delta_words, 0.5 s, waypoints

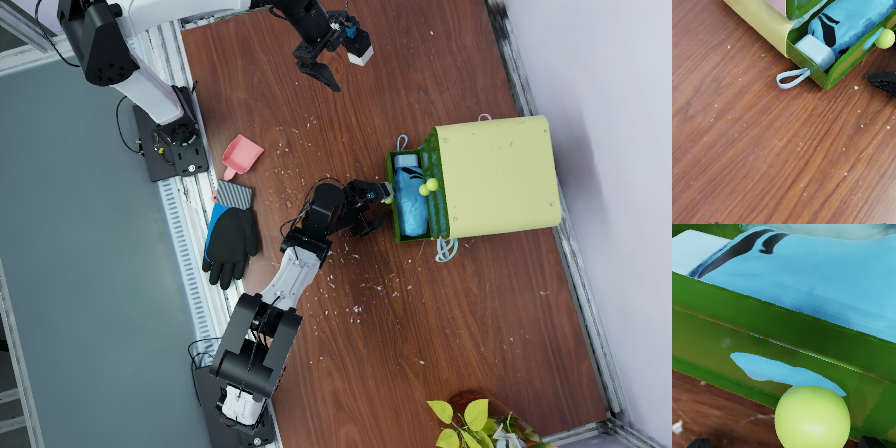R 91 901 107, 78 51 36, 44 -4 -89, 61. L 13 733 327, 55 72 -44, -61 -1 -79, 64. Camera 915, -1 100 6, 100 1 0

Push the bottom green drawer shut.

R right 83 up 32 away 10 tipaway 5 cw 18 tipright 11 open 1 L right 0 close 1
